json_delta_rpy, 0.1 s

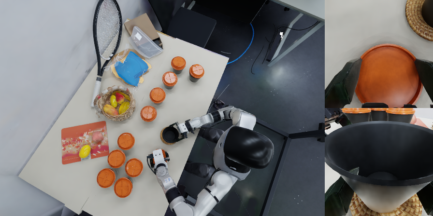R 273 29 38, 66 73 -18, 73 -68 -3, 69. L 288 144 24, 37 -47 -80, -79 -61 -1, 71. Camera 277 126 955, 11 -24 -96, -91 -41 0

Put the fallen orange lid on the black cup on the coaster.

{"right": {"grip": 0.72}, "left": {"position": {"x": -1.4, "y": 0.4, "z": 0.1}, "grip": 0.86}}
